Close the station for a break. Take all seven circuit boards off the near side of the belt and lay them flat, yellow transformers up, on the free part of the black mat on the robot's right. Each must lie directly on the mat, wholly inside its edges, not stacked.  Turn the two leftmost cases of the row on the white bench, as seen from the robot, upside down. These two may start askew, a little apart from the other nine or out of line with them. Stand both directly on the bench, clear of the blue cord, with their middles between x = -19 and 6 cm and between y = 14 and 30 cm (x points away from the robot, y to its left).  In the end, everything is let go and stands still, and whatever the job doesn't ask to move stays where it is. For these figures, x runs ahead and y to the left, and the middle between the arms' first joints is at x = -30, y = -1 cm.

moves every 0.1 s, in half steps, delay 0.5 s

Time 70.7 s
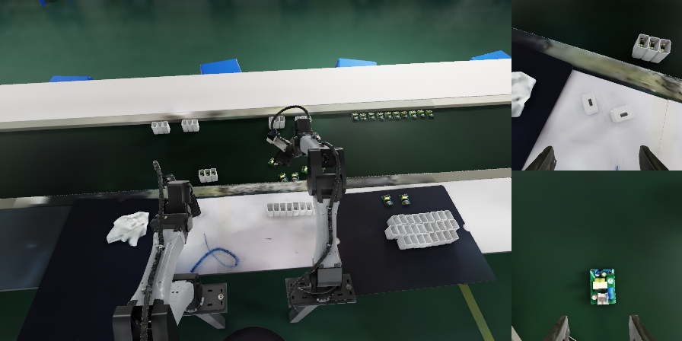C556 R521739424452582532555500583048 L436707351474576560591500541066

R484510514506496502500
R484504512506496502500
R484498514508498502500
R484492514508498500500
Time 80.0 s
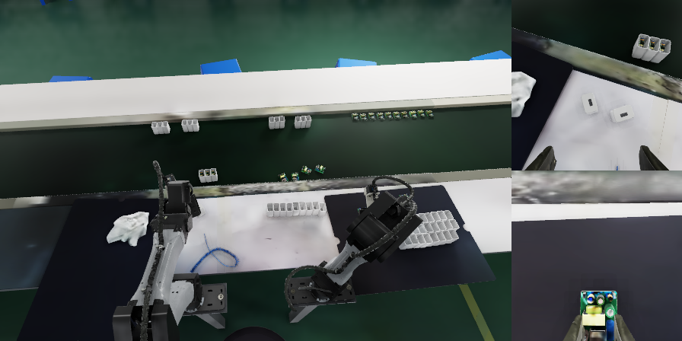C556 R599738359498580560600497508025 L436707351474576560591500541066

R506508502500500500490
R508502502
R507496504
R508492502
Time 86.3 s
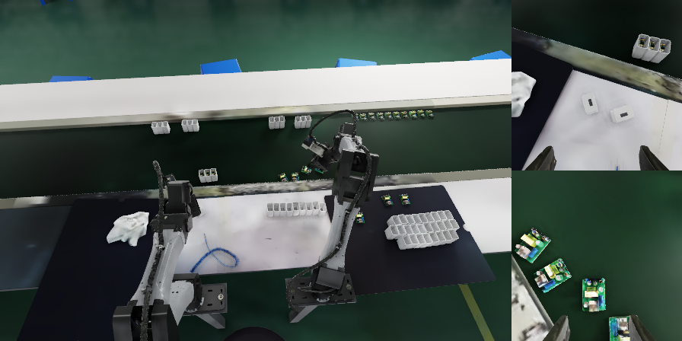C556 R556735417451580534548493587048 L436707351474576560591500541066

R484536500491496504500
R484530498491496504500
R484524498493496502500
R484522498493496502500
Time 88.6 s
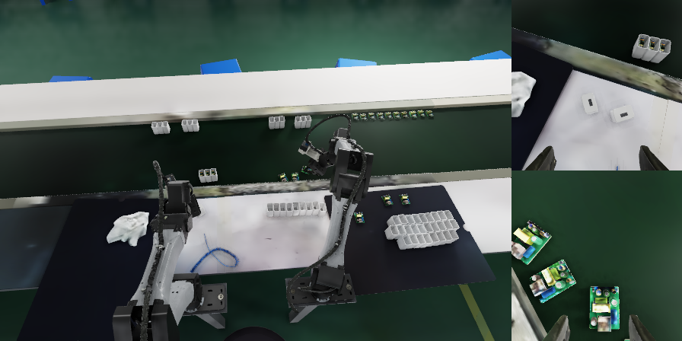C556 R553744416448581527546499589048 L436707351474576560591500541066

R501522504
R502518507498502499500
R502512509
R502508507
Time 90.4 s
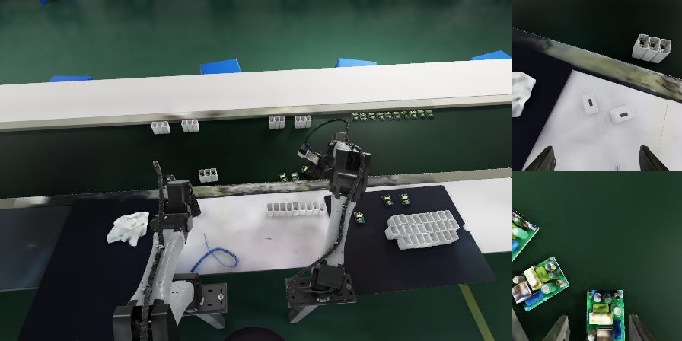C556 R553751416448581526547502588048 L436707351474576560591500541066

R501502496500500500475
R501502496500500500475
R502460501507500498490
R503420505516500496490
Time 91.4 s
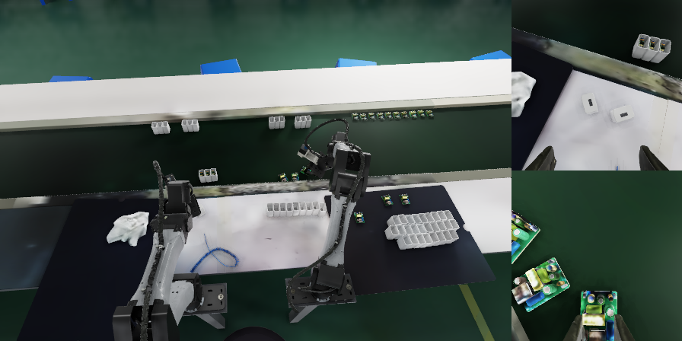C556 R553749416448581526547501588025 L436707351474576560591500541066

R583470460507528498490
R578464463509528496490
R578458463512528495490
R580458463512528493490
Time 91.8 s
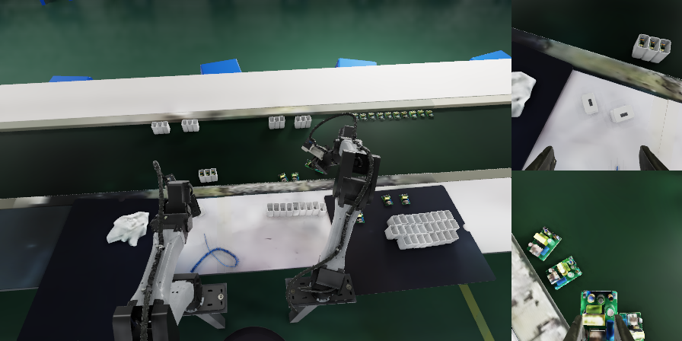C556 R557734411451580536550492586025 L436707351474576560591500541066

R579464459512528493490
R578468456510528492490
R574472453510530494490
R573472451510530494490
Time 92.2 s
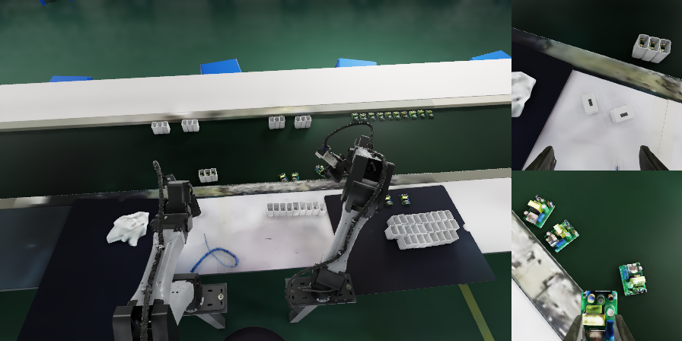C556 R568734403455580540562495579025 L436707351474576560591500541066

R572474449510530494490
R570476446508530492490
R566482447508530494490
R562486446506530493490
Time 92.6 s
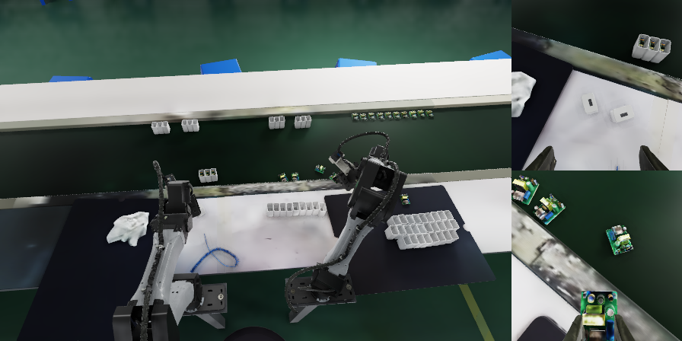C556 R579733395462580547572493569025 L436707351474576560591500541066

R552498454503526497490
R541508461501520498490
R526502480503512497490
R519508484501510498490
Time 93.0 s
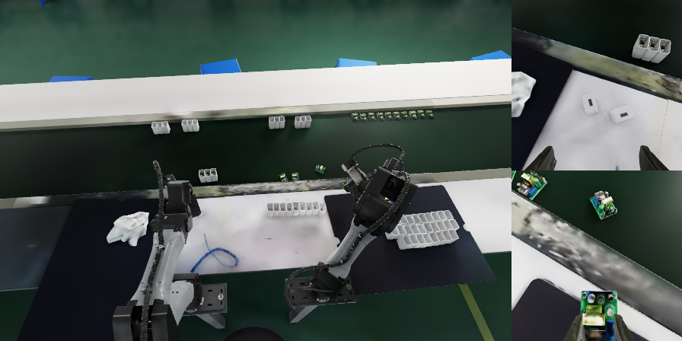C556 R589734385469579553582493557025 L436707351474576560591500541066

R514516485498508501490
R512514485498508501490
R510522486495508503490
R507524489495506503490
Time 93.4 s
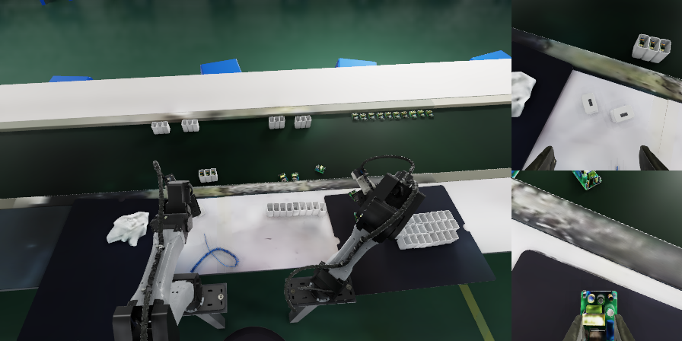C556 R595736377475580555588495548025 L436707351474576560591500541066

R504522491495504503490
R506522491495504503490
R508516494496504501490
R510512494
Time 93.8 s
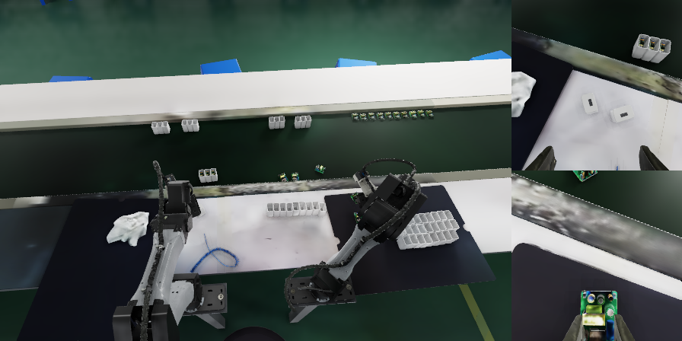C556 R596738376475580555589496546025 L436707351474576560591500541066

R511512497498504501490
R513512499
R515508500
R516498502
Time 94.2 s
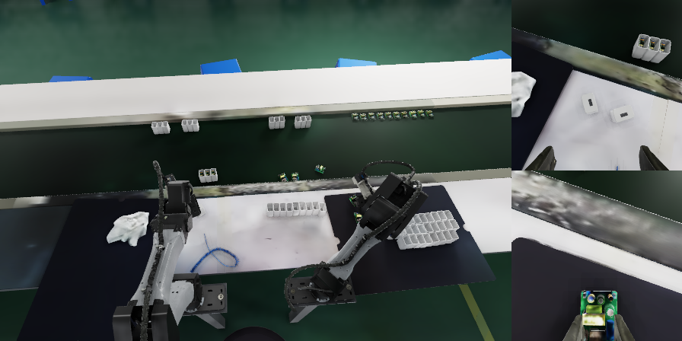C556 R596742375473581553589500545025 L436707351474576560591500541066

R516496502
R515496504
R515496504501504496524
R516496502501504496524
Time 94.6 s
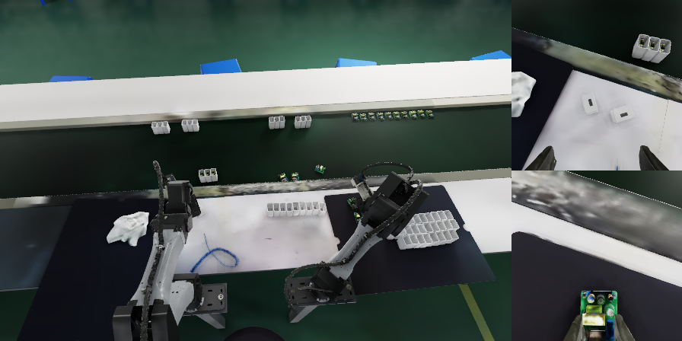C556 R595745374472581551589503545025 L436707351474576560591500541066

R514496502501504498521
R510496501
R506498502
hold
hold
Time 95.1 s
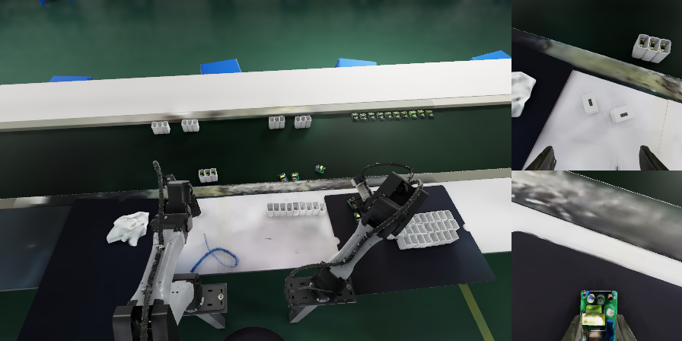C556 R595745374472581551589502545037 L436707351474576560591500541066

hold
hold
hold
R503458505508500492500
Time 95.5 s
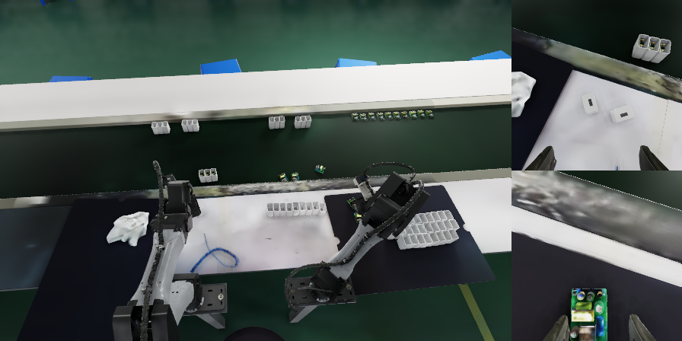C556 R597744374474581552590501544048 L436707351474576560591500541066

R508416508517500482500
R495388517518500478500
R481378526518500480500
R456428532502498492500
R433484536486496505500
R425514540477496508491
R429516541475498508491
R431510542478502506495
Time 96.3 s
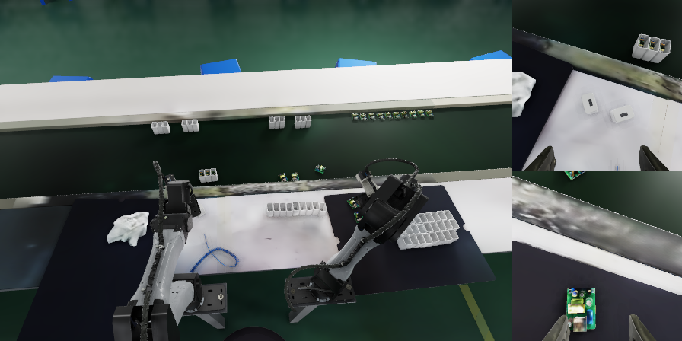C556 R599734376481579558590491542048 L436707351474576560591500541066

R431504542479502503500
R429500541479502501500
R429500541479502501500
R429502535480504499500
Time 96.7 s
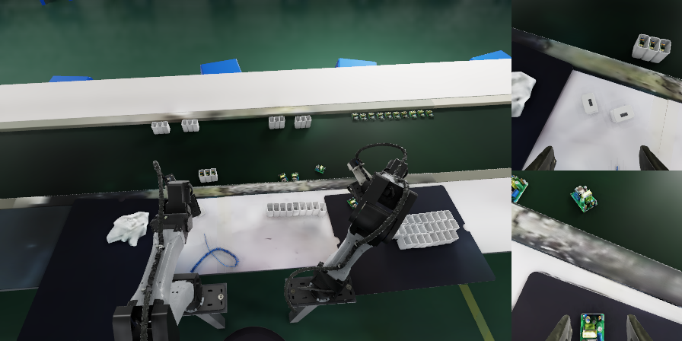C556 R590729383479581554588492546042 L436707351474576560591500541066

R428504531480504499500
R424506528480506497500
R424504528480506497500
R423504525483506495500
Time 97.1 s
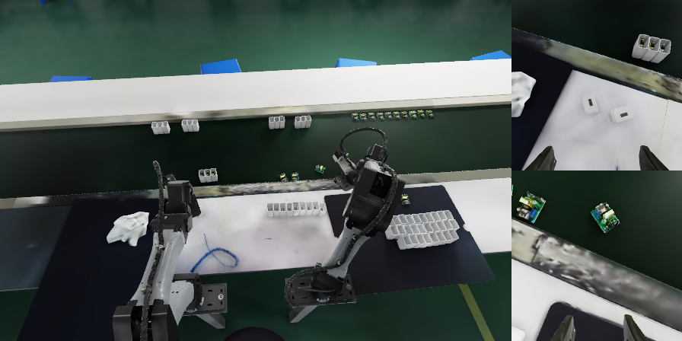C556 R578729392477586546587498549039 L436707351474576560591500541066

R424502523483506493500
R423504519484506492500
R421504518484506492500
R422508514484506490500
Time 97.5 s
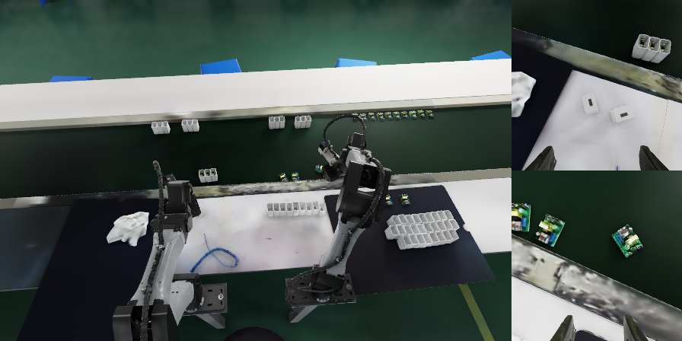C556 R566729398477590538587501549039 L436707351474576560591500541066

R422510513484508490500
R423516509485508488500
R426518505487508488500
R435522502487508488500
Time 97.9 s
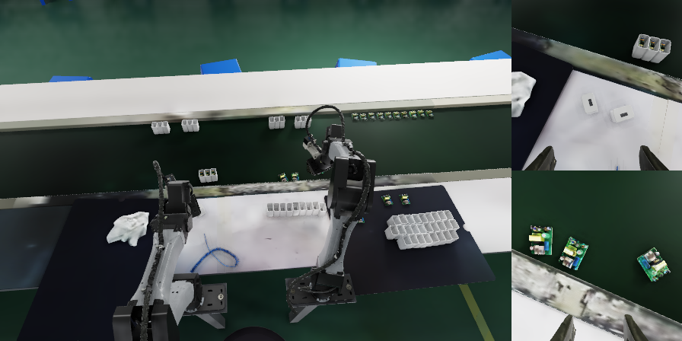C556 R553729403480593531587502549039 L436707351474576560591500541066

R444524500487508488500
R467516500490508489500
R476518496492508490500
R481520495492508492500
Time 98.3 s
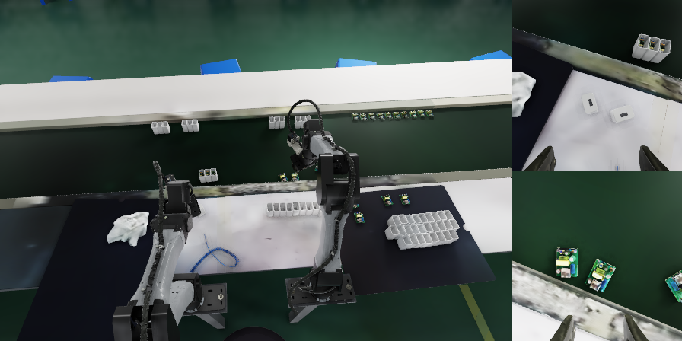C556 R539731407484596525588502548039 L436707351474576560591500541066

R484516498494506492500
R484520498493502494500
R486520496493502494500
R490518497495500495500
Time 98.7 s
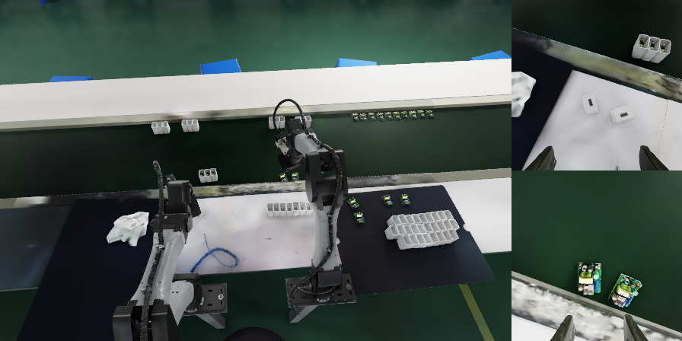C556 R530735408489597520589501546039 L436707351474576560591500541066

R492518498
R493516496
R494514498497498497500
R494516498
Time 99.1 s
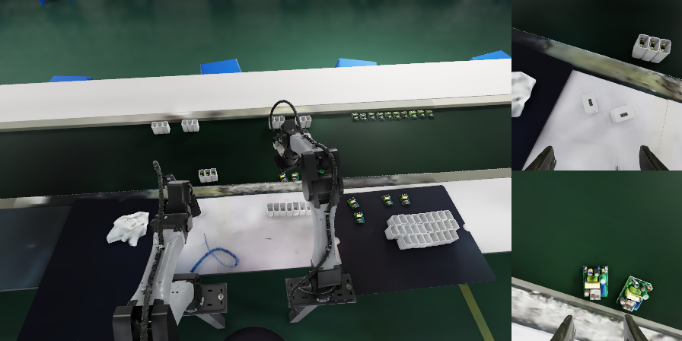C556 R528738407492598517590500544039 L436707351474576560591500541066

R494520500
R494514498
R494506500
R494502500
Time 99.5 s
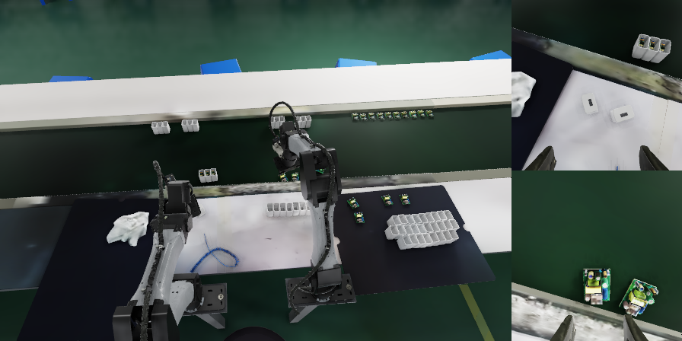C556 R528740407493599515590500543039 L436707351474576560591500541066

R493502502
R493502502
R493502502
R494502500
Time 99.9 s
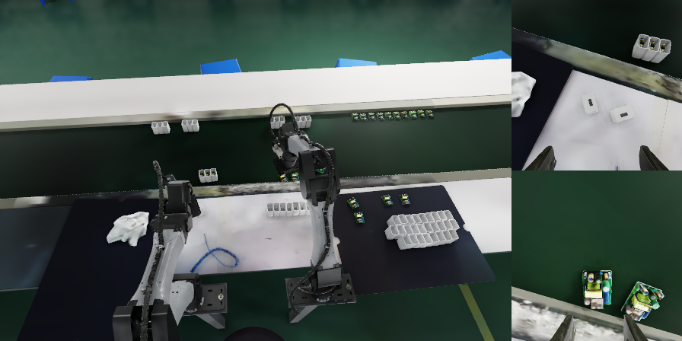C556 R528742407493599513590501543039 L436707351474576560591500541066

R496502501
hold
hold
hold
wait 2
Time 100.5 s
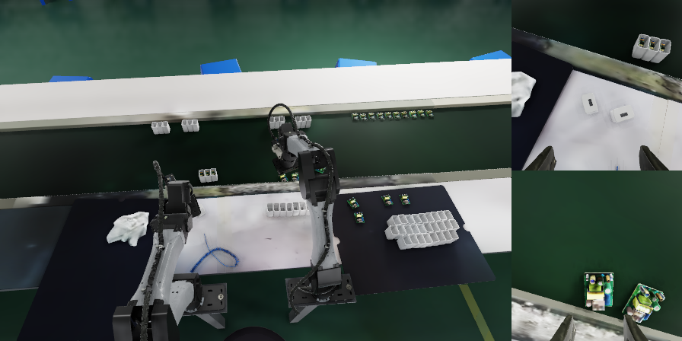C556 R527742407494599514590500543039 L436707351474576560591500541066

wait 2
R502514501496500499500
R503524505
R502522507
R502518507496502499500
R501508511
R501504513
R502506507498500499500
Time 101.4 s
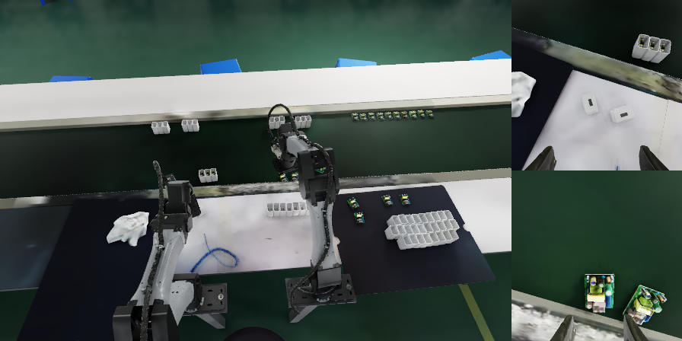C556 R527744407494599513590500544039 L436707351474576560591500541066

R502508509
R502506509
R503506505498502499500
R503506505496502499500
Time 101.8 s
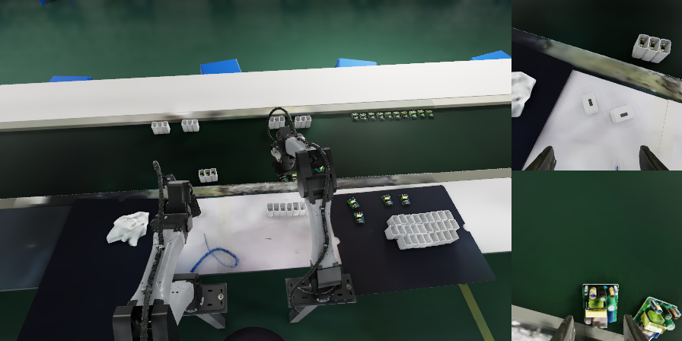C556 R527749407495599510590500544039 L436707351474576560591500541066

R503502505
R503498503
R504494499
R504492501
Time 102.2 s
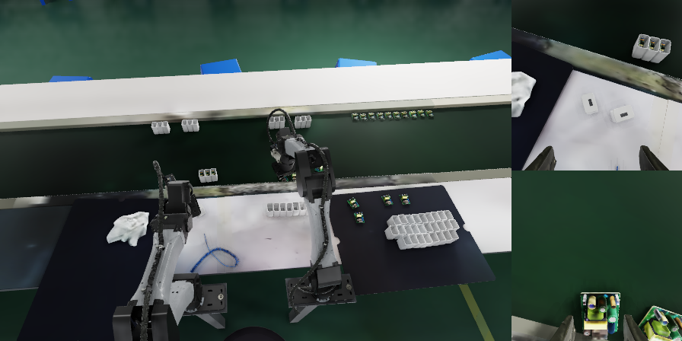C556 R527751407495599509590501544039 L436707351474576560591500541066

R504492501
R502492501
R502494501
R502496501
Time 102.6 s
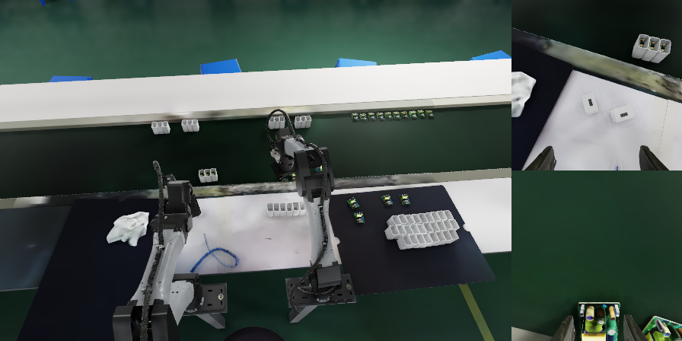C556 R527752408495600509590501544039 L436707351474576560591500541066

R502496501
hold
hold
hold
hold
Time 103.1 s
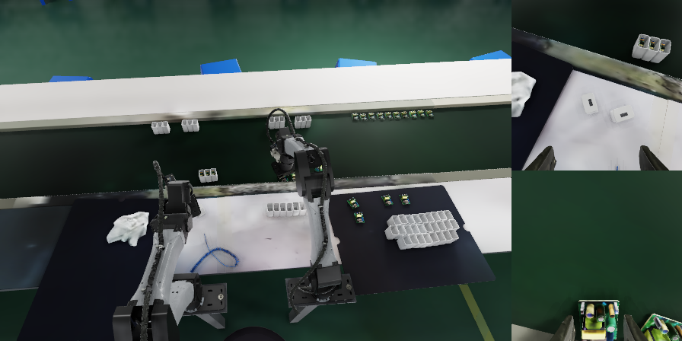C556 R527752408495600508590501544039 L436707351474576560591500541066

hold
R500500500502498501460
R500500500502500501460
R500500500502500501475
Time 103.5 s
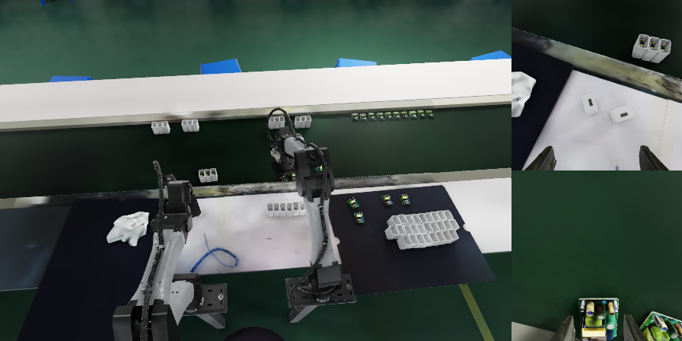C556 R527751408495600508590501543039 L436707351474576560591500541066

R501500498500498500475
R501500496500498500475
R498460506508498502490
R496418514517500505490
R505380512524498504490
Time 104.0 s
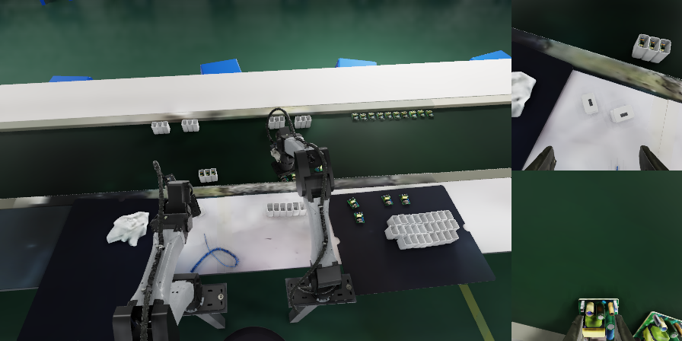C556 R527751408496600508590501543025 L436707351474576560591500541066

R514346516532498504490
R539360518530500504490
R563396512522504502490
R584444504511506499490
R588472496504508499490
R584476493504506499490
R582468495507504498490
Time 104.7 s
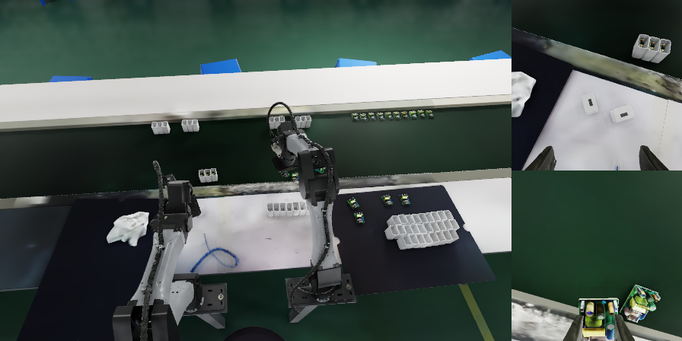C556 R527738409494598517590498544025 L436707351474576560591500541066

R582460497509504498490
R581458499511504499490
R583464493509506498490
R582470488506506500490
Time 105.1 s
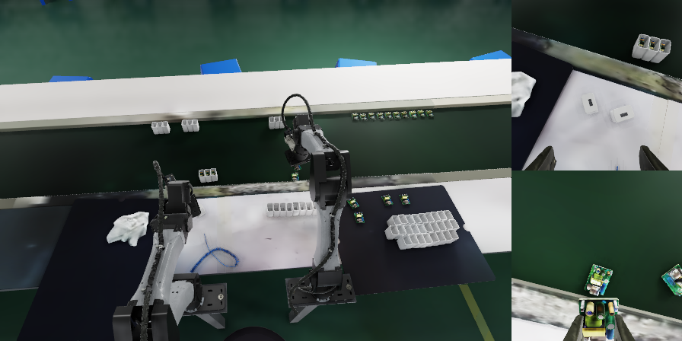C556 R540731409496598521592496538025 L436707351474576560591500541066

R580472488506506500490
R578472486506504500490
R575470481506504500490
R576470479508504500490
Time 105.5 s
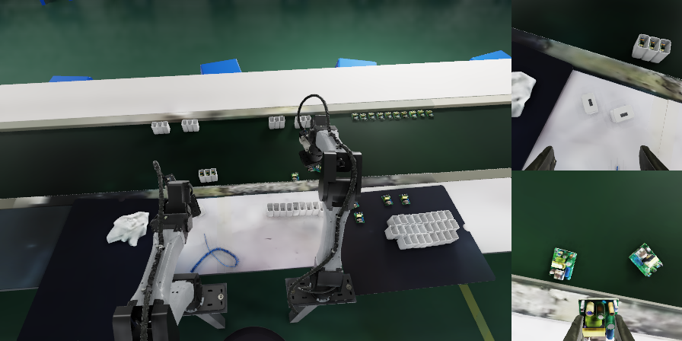C556 R554730408498598521594495533025 L436707351474576560591500541066

R575468476508504500490
R575470476508506500490
R572470478509506498490
R571472475509504498490
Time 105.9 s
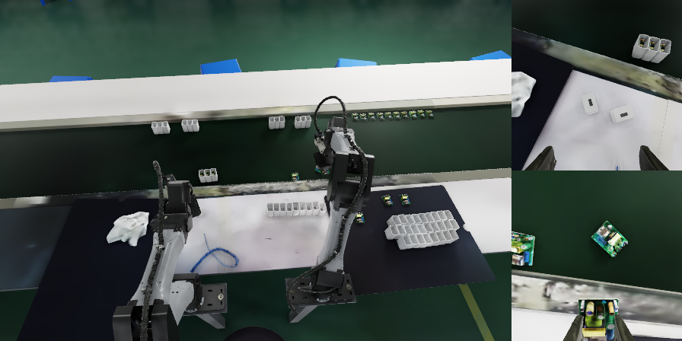C556 R568730405501598520596494527025 L436707351474576560591500541066

R570472471509504498490
R572470471509506498490
R572470469509506498490
R570472469509506498490
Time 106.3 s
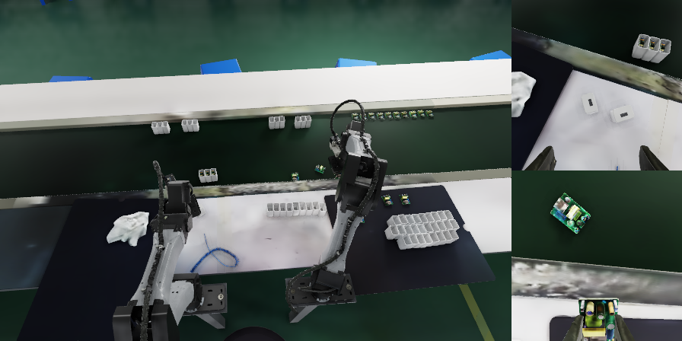C556 R581730400503598519598493521025 L436707351474576560591500541066

R564484463506504500490
R560492462504504501490
R549508463501504504490
R542522466498502506490
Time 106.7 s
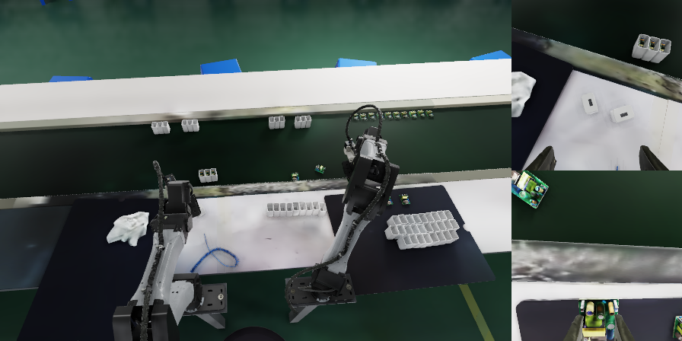C556 R594730393504598518599493515025 L436707351474576560591500541066

R534530466498502508490
R531536467496502509490
R518530478498500508490
R513530483498498508490
